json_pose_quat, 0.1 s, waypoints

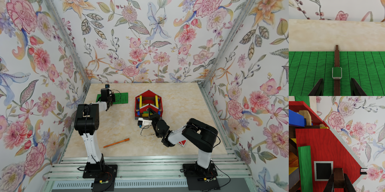R 345 -7 155, 95 31 0, 0 -1 100, 13. L 553 323 72, 83 6 -56, 7 -100 0, 38. Camera -130 47 872, 65 -2 -76, -1 -100 1
{"right": {"position": [0.345, -0.007, 0.155], "rotation": [0.414, 0.416, 0.570, 0.575], "gripper": 0.013}, "left": {"position": [0.553, 0.323, 0.072], "rotation": [0.016, -0.882, -0.031, -0.469], "gripper": 0.038}}

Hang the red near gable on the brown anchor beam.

{"right": {"position": [0.345, -0.008, 0.163], "rotation": [0.412, 0.418, 0.565, 0.580], "gripper": 0.010}, "left": {"position": [0.554, 0.323, 0.073], "rotation": [0.014, -0.883, -0.027, -0.468], "gripper": 0.039}}
